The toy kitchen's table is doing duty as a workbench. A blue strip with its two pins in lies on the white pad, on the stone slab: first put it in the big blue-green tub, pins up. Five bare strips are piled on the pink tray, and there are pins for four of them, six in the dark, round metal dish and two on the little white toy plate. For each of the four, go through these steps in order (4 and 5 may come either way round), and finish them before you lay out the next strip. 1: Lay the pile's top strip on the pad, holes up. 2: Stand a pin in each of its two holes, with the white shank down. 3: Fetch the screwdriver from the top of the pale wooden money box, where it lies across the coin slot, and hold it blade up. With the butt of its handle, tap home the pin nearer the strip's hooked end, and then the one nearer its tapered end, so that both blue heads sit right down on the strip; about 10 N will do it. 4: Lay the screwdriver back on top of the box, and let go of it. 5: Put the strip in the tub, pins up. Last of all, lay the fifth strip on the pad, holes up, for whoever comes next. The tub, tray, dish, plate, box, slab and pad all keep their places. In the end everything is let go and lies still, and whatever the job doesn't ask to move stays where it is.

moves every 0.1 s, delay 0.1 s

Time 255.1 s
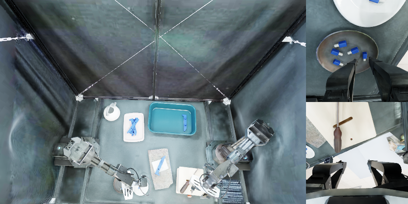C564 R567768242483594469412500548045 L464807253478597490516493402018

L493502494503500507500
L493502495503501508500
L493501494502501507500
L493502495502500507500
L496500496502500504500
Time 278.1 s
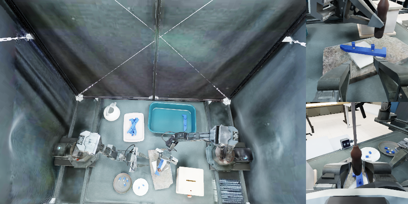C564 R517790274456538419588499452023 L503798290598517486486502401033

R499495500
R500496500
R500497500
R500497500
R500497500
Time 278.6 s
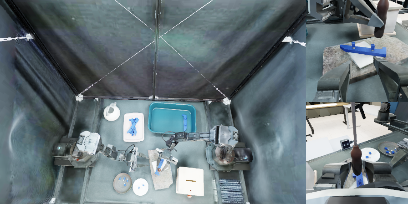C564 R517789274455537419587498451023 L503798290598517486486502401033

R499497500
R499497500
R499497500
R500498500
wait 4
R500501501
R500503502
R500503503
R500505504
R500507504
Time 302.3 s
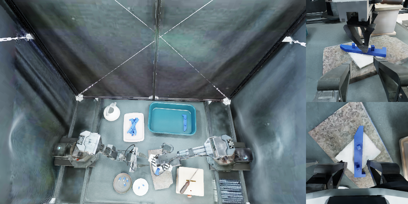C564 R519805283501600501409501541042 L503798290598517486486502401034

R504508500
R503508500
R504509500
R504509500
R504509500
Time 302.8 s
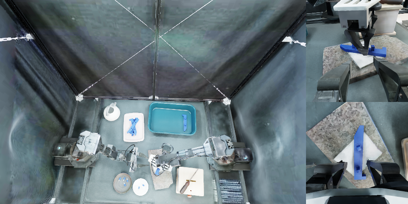C564 R519807283501600501409501541042 L503798290598517486486502401034

R504507500
R504505500
R504503500
R503503500
R502502499
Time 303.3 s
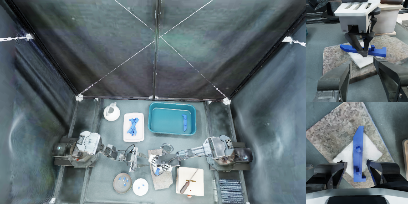C564 R520809283502600501409501541042 L503798290598517486486502401034

R501501499
R501501499
hold
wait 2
R501500499500501500460
R500500500500501500460
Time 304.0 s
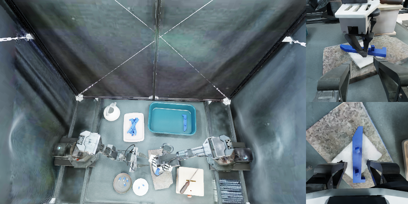C564 R520809283502600501409501541027 L503798290598517486486502401034

R500499500500500500474
R500499499500500500482
R500499500500500501482
R499499500500500501482
R500492500
R500484500
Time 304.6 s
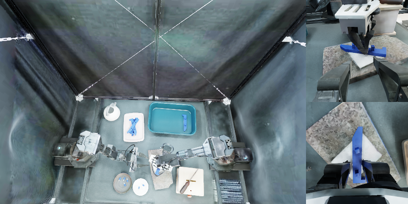C564 R520809283502600501409502541019 L503798290598517486486502401034

R499477500
R496471499
R500459511
R507449524
R510442534
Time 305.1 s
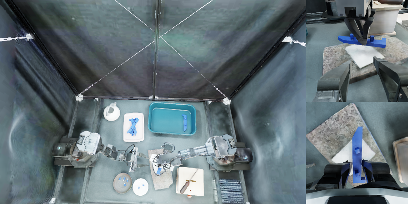C564 R523799285504600502408503540019 L503798290598517486486502401034

R511441541500502503490
R506460528
R501477514
R497489504
R496491503
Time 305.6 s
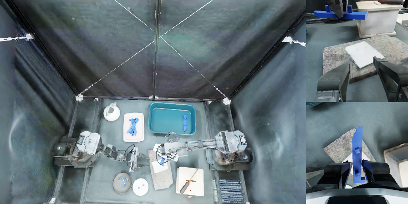C564 R527786295504600502409503542019 L503798290598517486486502401034

R495491503
R495491503
R497493502
R498496502
R499498502
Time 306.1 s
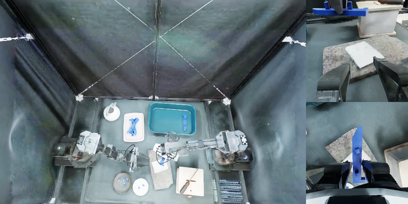C564 R526784295502600502409501541019 L503798290598517486486502401034

hold
hold
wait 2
R500501503
R500501511500498500490
R501503523500497500490
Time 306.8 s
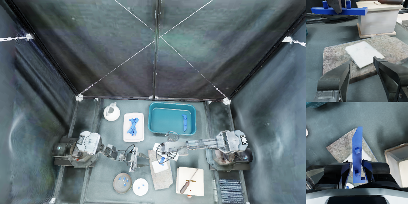C564 R526784296502600502408501540019 L503798290598517486486502401034

R504504535500496500490
R507506545500496499490
R512508553500495499490
R517510559500493498490
R522510562499493499490
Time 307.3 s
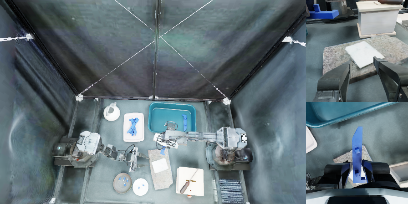C564 R528785317501600502405500531019 L503798290598517486486502401034

R527511563499493499490
R531511563499493499490
R535511559499492499490
R538510555499492499490
R539510550499493499490
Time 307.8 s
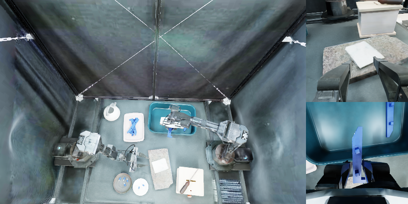C564 R540788345501600501401501516019 L503798290598517486486502401034

R538509543499494499490
R535509535500495499490
R531508528500496500490
R524507519499497500490
R517506511
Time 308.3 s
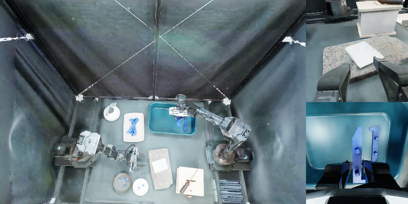C564 R554790362501600502400501507019 L503798290598517486486502401034

R509505503
R503504498
R501504496
R502504497
R502504497
R502504497
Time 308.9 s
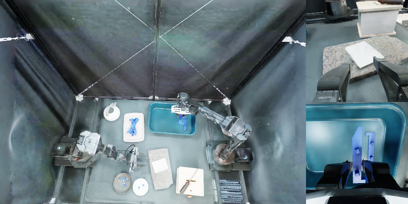C564 R556790363501600501400501507019 L503798290598517486486502401034

R501503497
R500502499
hold
hold
R500507499
R500513499
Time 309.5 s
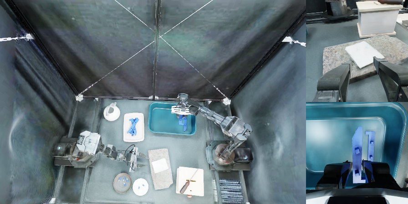C564 R557791363501600501400501508019 L503798290598517486486502401034

R500517499
R500519499
R500522499
R500523499
R500523499
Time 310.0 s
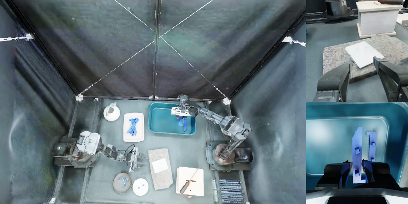C564 R557797363500600501400500508019 L503798290598517486486502401034

R500522499
R500521498
R500522498
R500523498
R500522498
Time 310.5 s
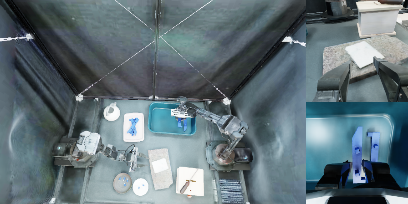C564 R557805363500600501400500508019 L503798290598517486486502401034

R500522498
R500522498
R500523497
R501522497
R501516497
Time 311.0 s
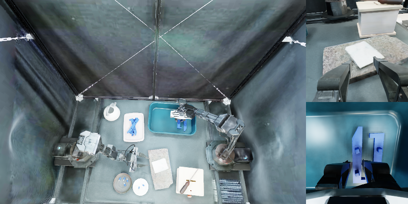C564 R557812363500600501400500508019 L503798290598517486486502401034

R500510497
R500506497
R500506497
R500506497
R500505497
R500504497500498499514
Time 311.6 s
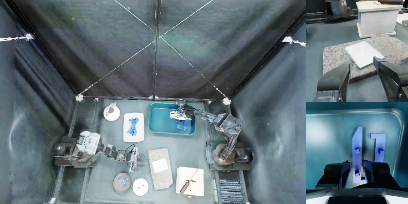C564 R557814363501600501400500508019 L503798290598517486486502401034

R500503498500499499512
R500502499500499500509
hold
hold
hold
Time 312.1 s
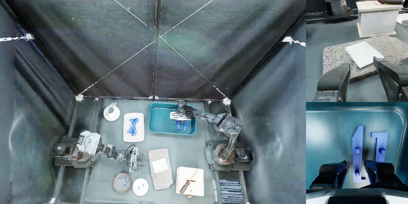C564 R557815363501600501400501507030 L503798290598517486486502401034

R501480500
R501461500
R498444500501500501517
R495437500502500502517
R497439491502500502509
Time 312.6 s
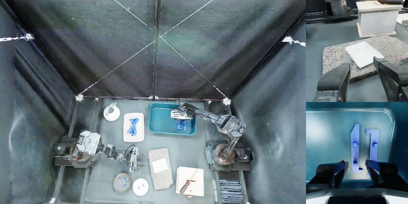C564 R558802361503600499400503506045 L503798290598517486486502401034

R497442482
R496460487502500502500
R496478495
R496489501502501502500
R496490503502501502500
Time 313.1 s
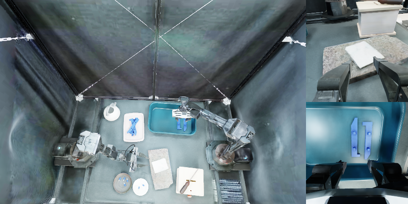C564 R558789356503600499400504506045 L503798290598517486486502401034

R495490503502501503500
R496493502
R498496501
R499498501
hold
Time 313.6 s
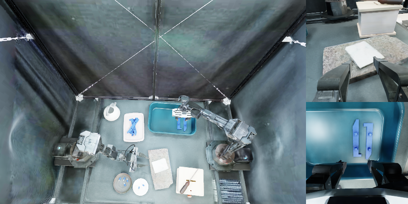C564 R557787357501600500400501507045 L503798290598517486486502401034

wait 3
R499500499
R496500495
R491499489501502501500
R485499481501503502500
R482498473501504502500
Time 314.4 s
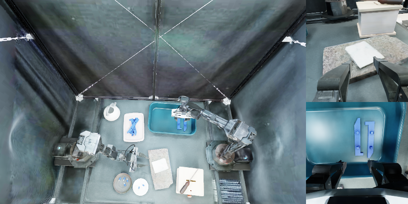C564 R554786354499600502401499510045 L503798290598517486486502401034

R480499465500504503500
R480501459499505503500
R479500453499506503500
R480500447498507503500
R481500442498507504500
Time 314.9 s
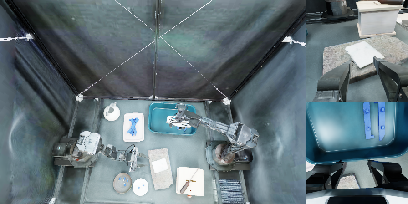C564 R543784337493600503403492521045 L503798290598517486486502401034

R484500438497508505500
R487499434496508505500
R492499432495508504500
R497500430493508503500
R502500430493508503500
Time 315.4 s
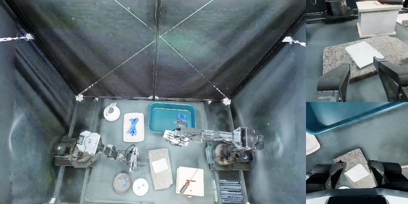C564 R536780308483599498408485537045 L503798290598517486486502401034

R507501431492508502500
R511500432492508502500
R515501435491507501500
R519501438491507499500
R523502442491506498500
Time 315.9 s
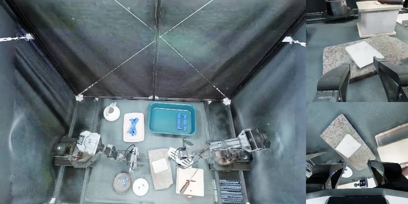C564 R539777278476596488416486553045 L503798290598517486486502401034

R526503446491506498500
R527504452492505497500
R526504458492505497500
R526505465493504496500
R523506471495503496500
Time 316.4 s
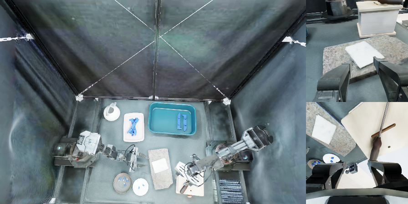C564 R548774256474594476422494563045 L503798290598517486486502401034

R521506477496503496500
R517508483498502496500
R512509491499501496500
R508510497501500497500
R505510500501499497500
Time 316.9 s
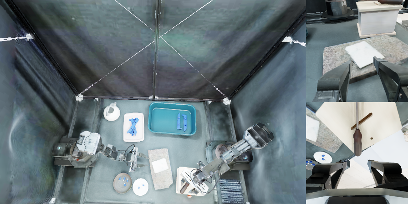C564 R553773249475593472425499566045 L503798290598517486486502401034

R505511501502499497500
R504511501502499497500
R504511501502499497500
R504511501502499497500
R504509501502499497500
R503507501
R502505500
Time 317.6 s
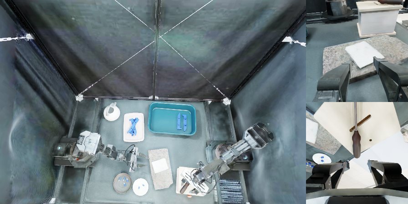C564 R554774250477593473425500566045 L503798290598517486486502401034

R501503500
hold
hold
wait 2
L495496513498496507500
L489493527495492514500
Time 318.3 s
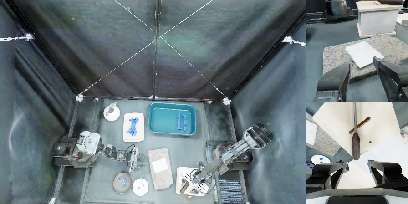C564 R554775250478594474424500565045 L502799290597520487486501401034

L491490524496493511500
L489490526496492511500
L486490529495490514500
L490491523496492511500
L490492525495491511500
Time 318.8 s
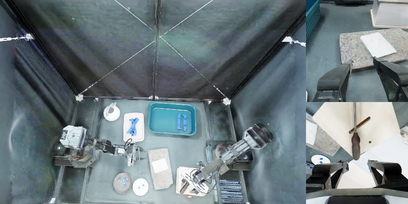C564 R554775250478594474424500565045 L497795303592538498501493400034

L488493529494489513500
L485493536493486516500
L486491538493486516500
L489491536493486515500
L490492535493486515500
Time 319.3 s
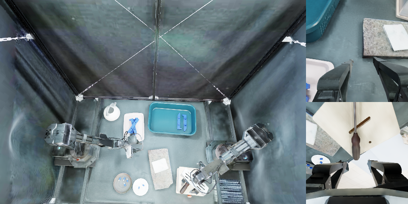C564 R554775250478594474424500565045 L489795317579560509523484404034

L490494533493486515500
L490495532493486515500
L491495532493486515500
L492495530493486515500
L492496529493486516500
